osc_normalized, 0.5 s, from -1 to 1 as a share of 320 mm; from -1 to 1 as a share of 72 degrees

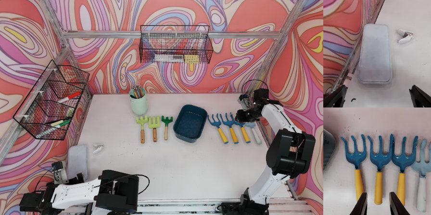R 423 -367 138, 40 10 -91, 10 -99 -6, 33. L 122 471 110, 72 20 -66, 28 -96 1, 95. Camera -123 67 899, 64 -1 -77, -1 -100 0

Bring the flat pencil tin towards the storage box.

[0.000, 0.000, 0.000, 0.000, 0.000, 0.000, 0.31, -0.005, 0.094, -0.089, 0.103, -0.003, 0.020, -0.99]
